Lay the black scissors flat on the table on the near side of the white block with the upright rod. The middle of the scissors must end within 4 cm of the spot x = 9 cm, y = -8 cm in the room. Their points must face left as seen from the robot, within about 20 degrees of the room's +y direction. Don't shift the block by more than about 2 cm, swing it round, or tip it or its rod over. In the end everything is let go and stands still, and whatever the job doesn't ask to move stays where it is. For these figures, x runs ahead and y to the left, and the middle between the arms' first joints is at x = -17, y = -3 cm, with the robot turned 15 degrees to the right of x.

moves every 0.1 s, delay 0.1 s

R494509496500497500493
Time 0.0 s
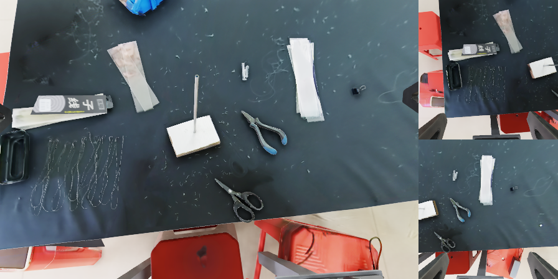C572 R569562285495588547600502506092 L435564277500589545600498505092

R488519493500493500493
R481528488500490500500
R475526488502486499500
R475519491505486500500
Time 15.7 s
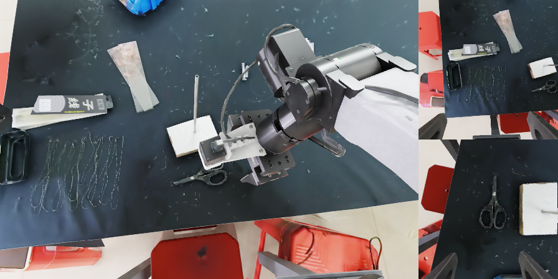C572 R515614276459590484467502594072 L435564277500589545600498505092

hold
hold
hold
hold
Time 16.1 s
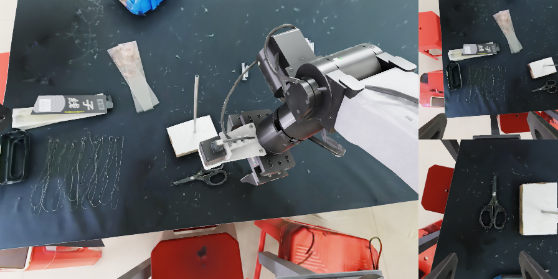C572 R515614276459590484467502594072 L435564277500589545600498505092

done
